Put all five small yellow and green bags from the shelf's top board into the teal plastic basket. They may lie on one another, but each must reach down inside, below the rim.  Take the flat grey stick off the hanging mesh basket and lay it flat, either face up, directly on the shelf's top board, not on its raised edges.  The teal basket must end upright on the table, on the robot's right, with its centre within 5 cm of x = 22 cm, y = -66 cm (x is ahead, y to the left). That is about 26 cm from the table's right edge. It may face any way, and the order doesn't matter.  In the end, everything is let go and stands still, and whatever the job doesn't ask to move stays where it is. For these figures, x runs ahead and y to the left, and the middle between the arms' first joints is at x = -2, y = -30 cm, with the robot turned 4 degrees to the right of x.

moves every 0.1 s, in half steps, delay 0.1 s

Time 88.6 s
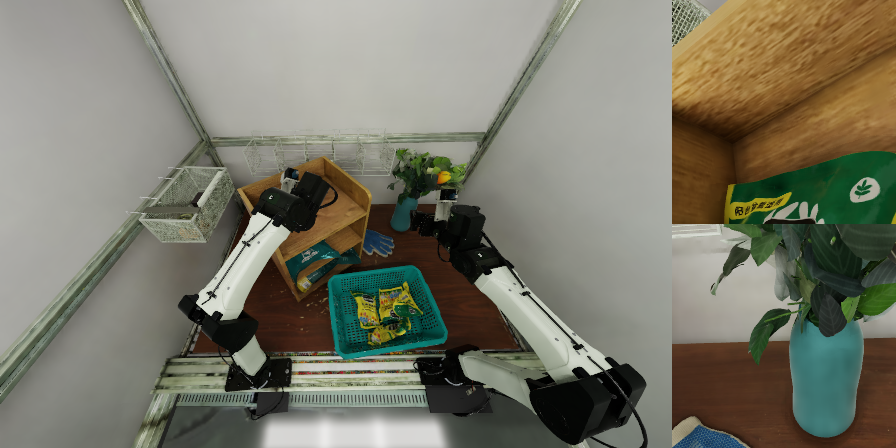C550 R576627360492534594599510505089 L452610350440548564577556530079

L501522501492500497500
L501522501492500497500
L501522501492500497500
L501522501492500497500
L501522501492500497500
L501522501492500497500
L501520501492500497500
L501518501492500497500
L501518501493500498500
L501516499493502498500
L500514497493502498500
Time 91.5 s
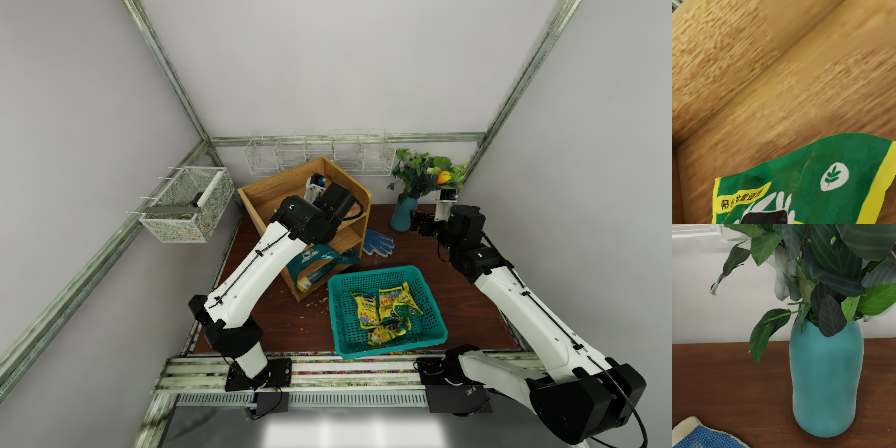C550 R576627360492534594599510505089 L470609345452547574581556516036

L546434458526516498490
L543432458527514497490
L544430454528514495490
L554430447530518494490
L544440454524516494490
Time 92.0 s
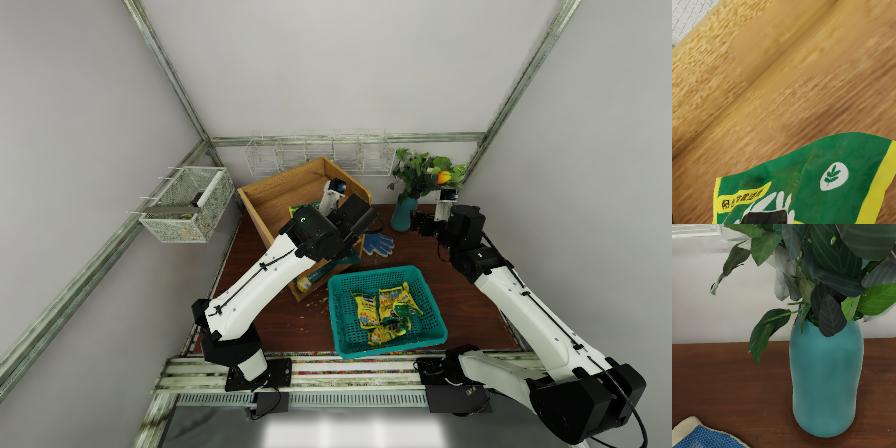C550 R576627360492534594599510505089 L484603338463540584582556509035

L540444455523514492490
L544446454523514490490
L556444446526516487490
L547452454523514490490
L548464458520512489490
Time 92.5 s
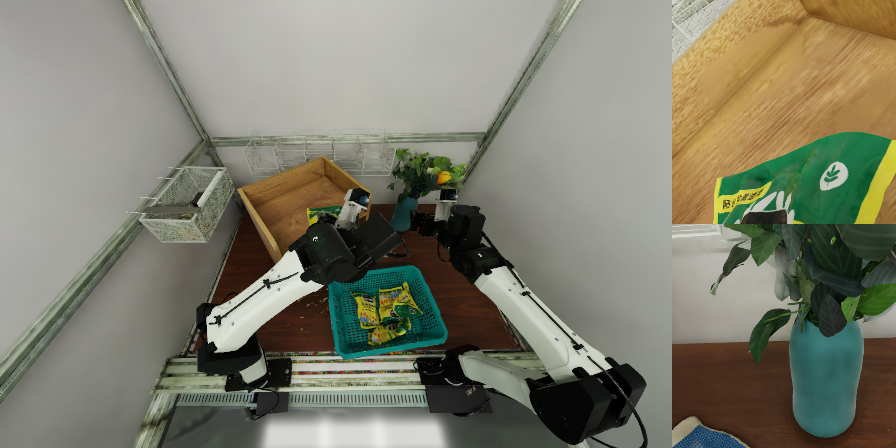C550 R576627360492534594599510505089 L497599329477534591584555501035

L555474460518512487490
L567484455516514488490
L560486461515512489490
L561502468512510489490
L563512471509508489490
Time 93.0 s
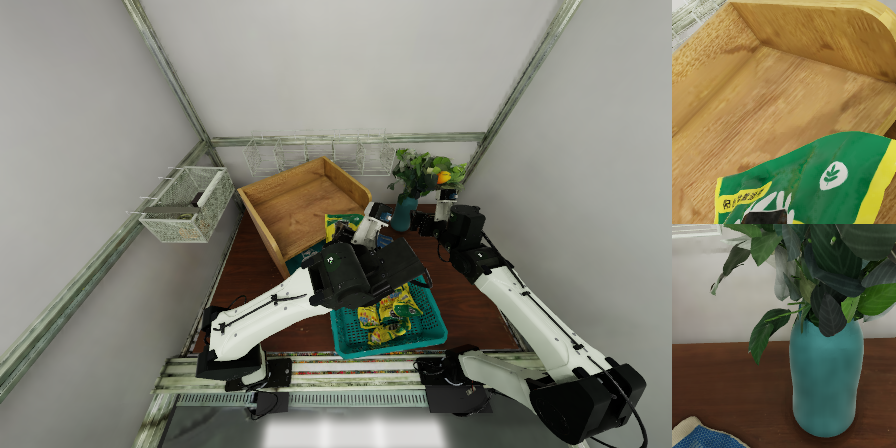C550 R576627360492534594599510505089 L508598321488532594586551494035

L573522468508510488490
L563518471507510490490
L562528473505508490490
L559534475502508487490
L569546472499508487490
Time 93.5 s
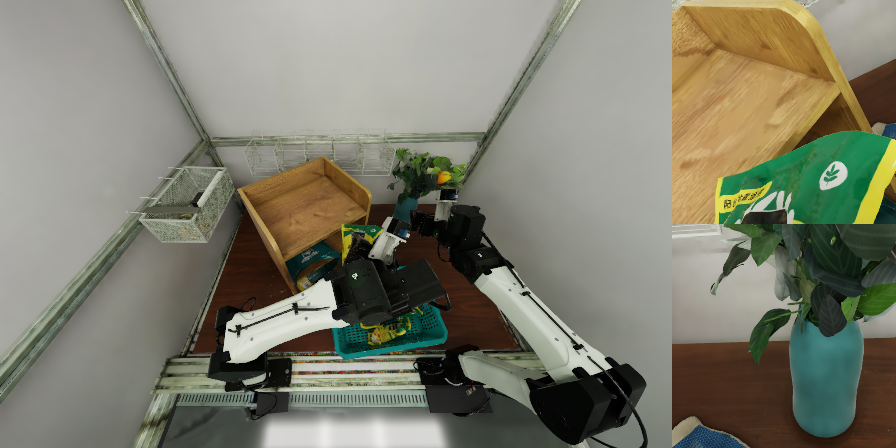C550 R576627360492534594599510505089 L518604317494532595587548489035

L560540474499508490490
L559548475495508488490
L558556477493508487490
L560566474492508488490
L555552477495508488490
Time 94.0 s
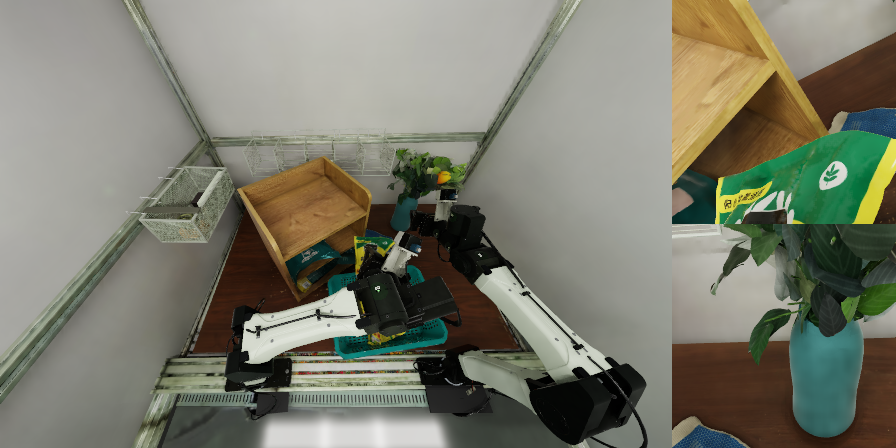C550 R576627360492534594599510505089 L527615314498536593588545484035

L555558477493506490490
L550562478492506488490
L552572477489504488490
L545560478490504490490
L545564478490504490490
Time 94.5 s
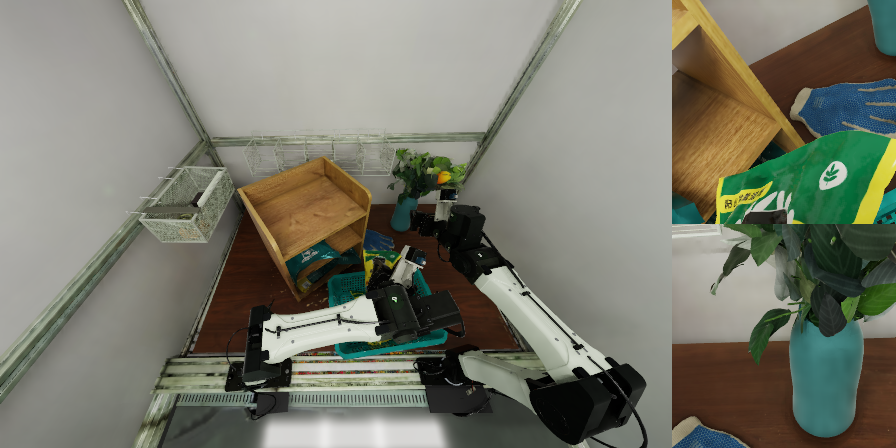C550 R576627360492534594599510505089 L534628312500543590589541480034

L543570476490504490490
L545580475490504490490
L541564476495504491490
L539568477495504491490
L536568477493504490490
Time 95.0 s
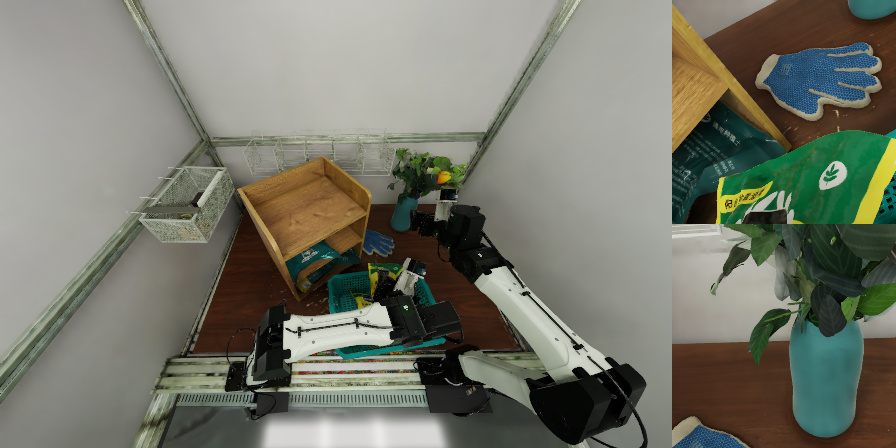C550 R576627360492534594599510505089 L539643310501549587590538478034

L536578477492504491490
L533564480493504493490
L532570481495504491490
L529572481495504491490
L526580481495504491490
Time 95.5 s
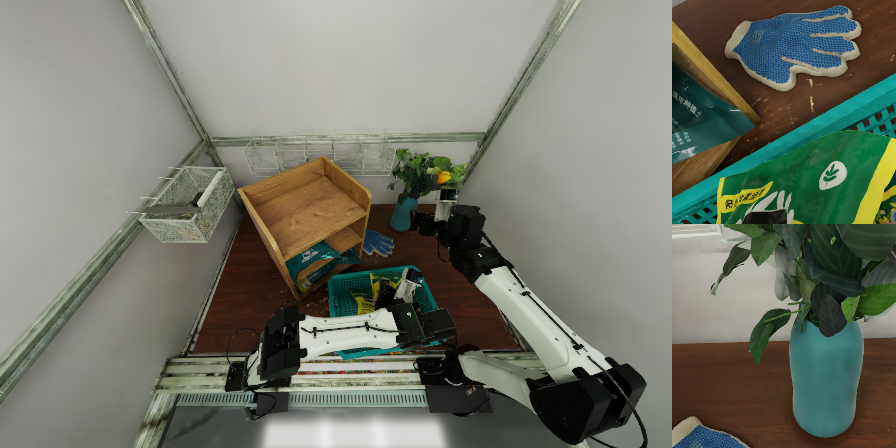C550 R576627360492534594599510505089 L542657309501554584591535476034

L526566484496504493490
L523558487499504493490
L520546489500504492490
L517542492502504493490
L516538494502502493490
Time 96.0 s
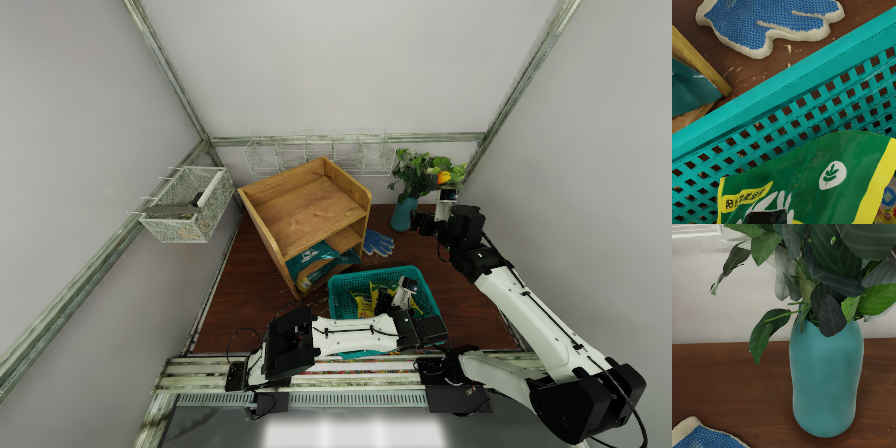C550 R576627360492534594599510505089 L543669308502557582591533475034

L516532494502504496490
L514526492
L512522492
L510522493
L510522493
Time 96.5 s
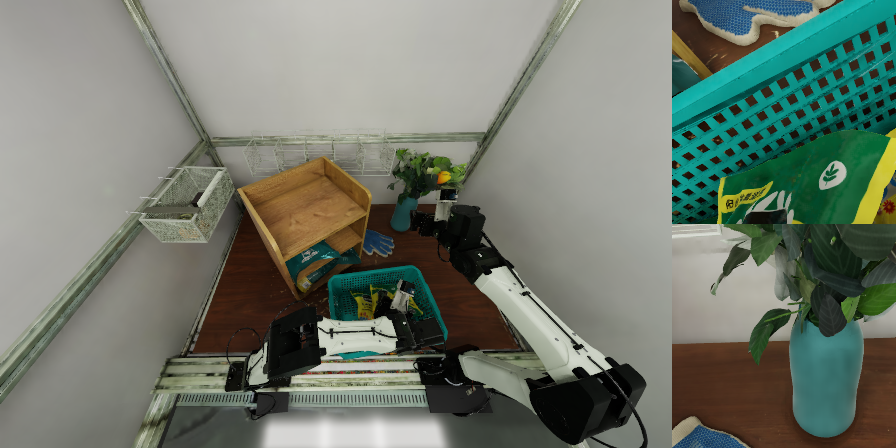C550 R576627360492534594599510505089 L543675307503558582592531475034

L509524495
L509518495
L509512495
L509506495
L506504495
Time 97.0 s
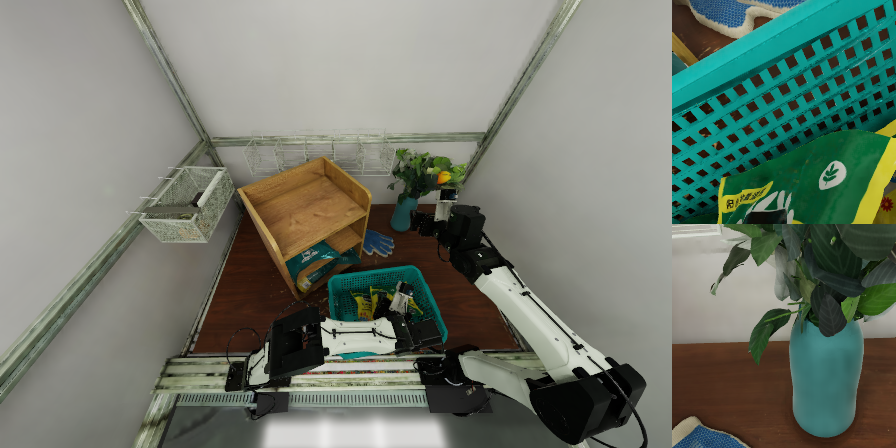C550 R576627360492534594599510505089 L544678307504558582592530475034

L506504495
L506504495
L506504495
L506504495
L506504495
L506504495
L505504493
L503502494
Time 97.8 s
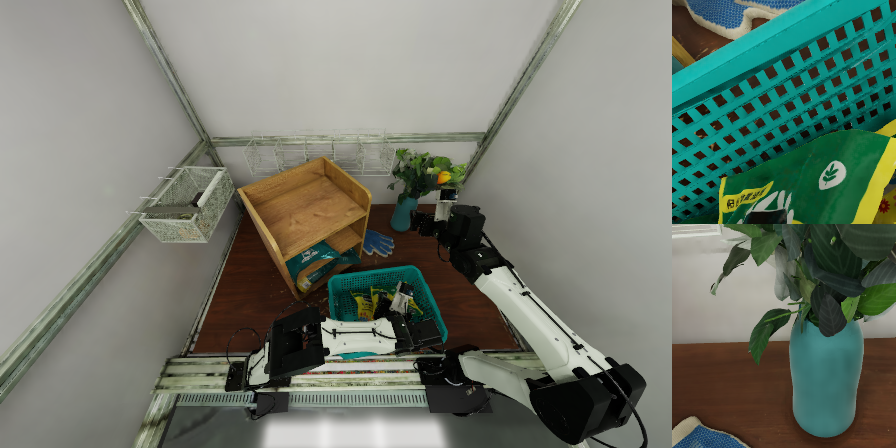C550 R576627360492534594599510505089 L544678307504557582592530474034

hold
hold
hold
R500500500500500500471 L501498499500500500530
R500500500500500500471 L501498499500500500530
